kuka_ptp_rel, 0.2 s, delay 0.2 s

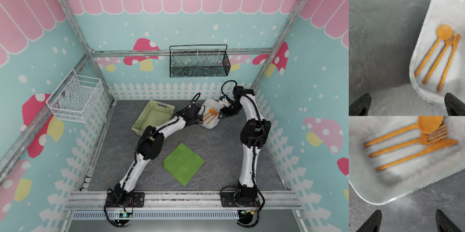R joints -5 137 134 -82 -19 -29, 483 -295 103, 10 31 -95, 43 -87 -24, 71. L joints -42 139 119 -27 -10 -29, 490 -96 75, 61 -32 -73, -24 -95 21, 94. Camera -123 44 884, 62 0 -79, 0 -100 0

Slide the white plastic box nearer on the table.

R: GRIP(70.3)
L: PTP_REL {A1 -0.03, A2 5.19, A3 8.25, A4 -3.08, A5 -0.62, A6 -0.70}
L: GRIP(69.8)
